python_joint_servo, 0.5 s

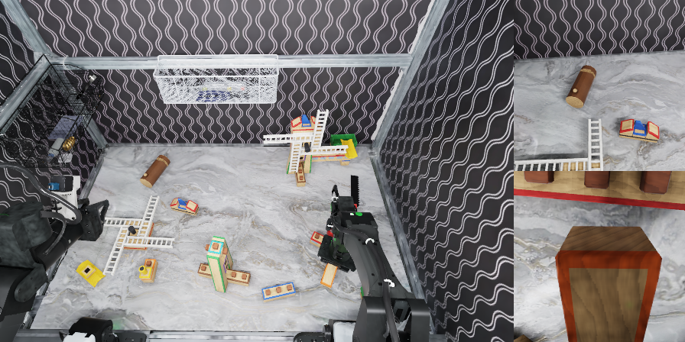R joints -2 75 52 -65 0 22, 204 -315 91, 1 0 -100, -42 -91 -1, 31. L joints 1 42 62 -45 1 0, 251 280 338, 90 -9 -43, -9 -100 1, 45. Camera -101 -108 914, 62 1 -79, 1 -100 -1
right.servo_j([-0.042, 1.306, 0.899, -1.141, -0.003, 0.389])
right.gripper.move(0.031)
left.servo_j([0.021, 0.725, 1.075, -0.786, 0.016, 0.003])
left.gripper.move(0.045)

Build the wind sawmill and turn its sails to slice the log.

right.servo_j([-0.115, 1.340, 1.036, -1.256, -0.006, 0.742])
right.gripper.move(0.000)
left.gripper.move(0.046)
